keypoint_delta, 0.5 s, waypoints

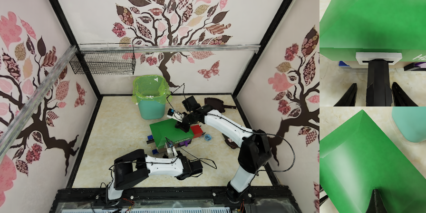R 93 731 461, -50 84 18, 35 1 94, 0. L 48 814 326, -22 63 74, 95 -2 31, 54. Camera 889, -1 76 64, 100 1 0

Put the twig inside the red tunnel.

R547476516492502465517503533 L502498501505501500496499499
